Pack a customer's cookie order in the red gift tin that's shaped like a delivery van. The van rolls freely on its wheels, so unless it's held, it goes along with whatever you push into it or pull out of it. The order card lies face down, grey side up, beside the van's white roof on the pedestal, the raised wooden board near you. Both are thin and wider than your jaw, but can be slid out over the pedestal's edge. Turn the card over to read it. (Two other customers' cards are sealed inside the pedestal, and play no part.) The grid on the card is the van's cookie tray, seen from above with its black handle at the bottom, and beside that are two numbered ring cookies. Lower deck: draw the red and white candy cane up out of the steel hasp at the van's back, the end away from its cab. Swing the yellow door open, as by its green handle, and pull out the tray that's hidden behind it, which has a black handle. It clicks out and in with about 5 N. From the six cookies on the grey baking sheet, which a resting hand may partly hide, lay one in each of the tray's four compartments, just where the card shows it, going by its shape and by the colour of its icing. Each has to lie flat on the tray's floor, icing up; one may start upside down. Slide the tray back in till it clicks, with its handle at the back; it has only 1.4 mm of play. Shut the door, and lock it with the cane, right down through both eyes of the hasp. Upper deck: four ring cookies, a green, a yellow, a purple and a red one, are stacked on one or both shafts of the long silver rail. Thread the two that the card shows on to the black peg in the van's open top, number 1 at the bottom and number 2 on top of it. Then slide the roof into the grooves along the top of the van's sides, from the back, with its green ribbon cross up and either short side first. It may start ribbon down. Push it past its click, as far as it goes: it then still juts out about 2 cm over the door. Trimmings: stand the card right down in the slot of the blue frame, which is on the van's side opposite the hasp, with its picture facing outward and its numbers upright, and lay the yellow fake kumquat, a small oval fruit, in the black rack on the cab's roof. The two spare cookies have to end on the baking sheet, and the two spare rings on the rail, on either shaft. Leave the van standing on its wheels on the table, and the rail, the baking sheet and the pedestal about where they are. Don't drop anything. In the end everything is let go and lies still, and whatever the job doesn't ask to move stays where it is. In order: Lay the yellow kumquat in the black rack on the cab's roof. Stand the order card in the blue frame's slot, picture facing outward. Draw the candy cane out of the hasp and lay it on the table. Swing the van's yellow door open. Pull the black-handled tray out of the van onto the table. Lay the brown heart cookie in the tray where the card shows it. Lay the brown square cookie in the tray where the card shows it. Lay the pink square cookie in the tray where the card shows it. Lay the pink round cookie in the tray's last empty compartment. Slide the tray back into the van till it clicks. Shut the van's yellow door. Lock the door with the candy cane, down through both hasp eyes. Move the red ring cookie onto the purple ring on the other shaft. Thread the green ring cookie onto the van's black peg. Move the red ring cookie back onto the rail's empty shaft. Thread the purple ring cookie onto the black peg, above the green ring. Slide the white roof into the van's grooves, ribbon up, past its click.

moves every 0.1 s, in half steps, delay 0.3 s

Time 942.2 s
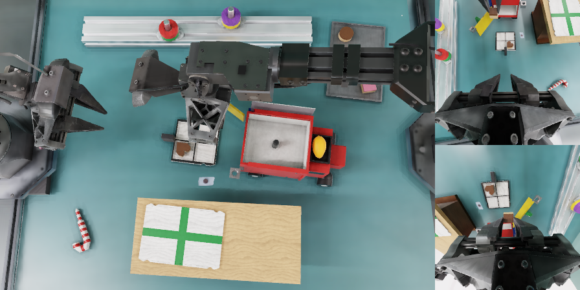C577 R489682306503600500517499598025 L438680305566574489484500401026

R489526488
R490520489
R491512492
R490506489501496506490
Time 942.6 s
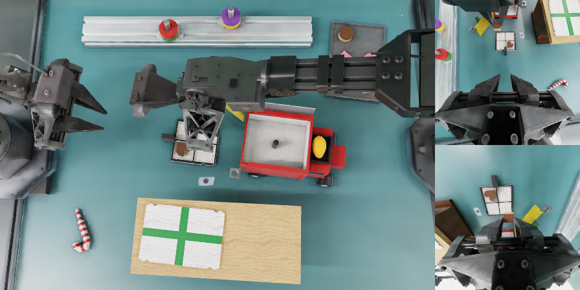C577 R487692305502600500515500599025 L438680305566574489484500401026

R492504490501496506490
R492502490500496504490
R492502490
R492502490
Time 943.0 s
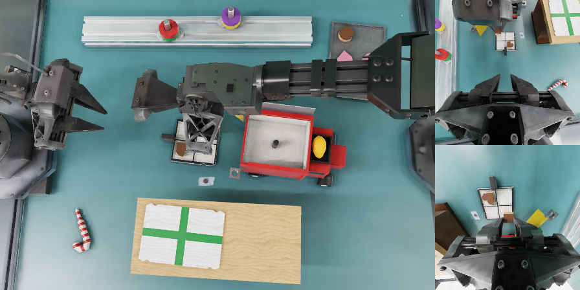C577 R486696305502600500515500599025 L438680305566574489484500401026

R491494492
R494488491
R494486491
R494484491
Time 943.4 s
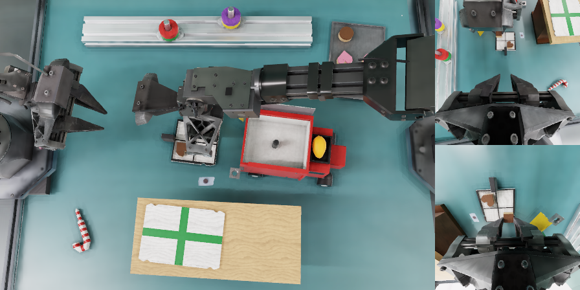C577 R486699304502600500515500599025 L438680305566574489484500401026

R494484491
R494484491
R494484491
R494484494
R496486500
R494486501
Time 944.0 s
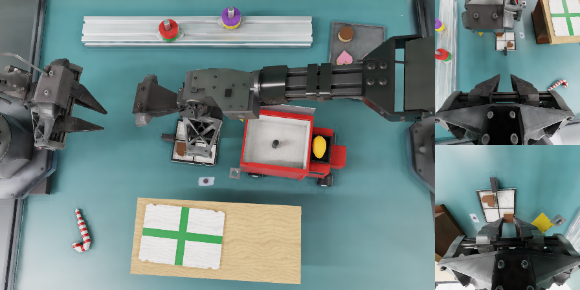C577 R486699304502600500514500599025 L438680305566574489484500401026

R496486502
R497490501
R497492501
hold
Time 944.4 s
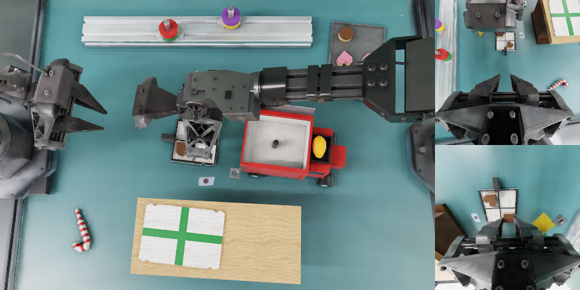C577 R486699303502600500514500599025 L438680305566574489484500401026

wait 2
R499504502
R499512502
R500514500
R502518501
R504524500
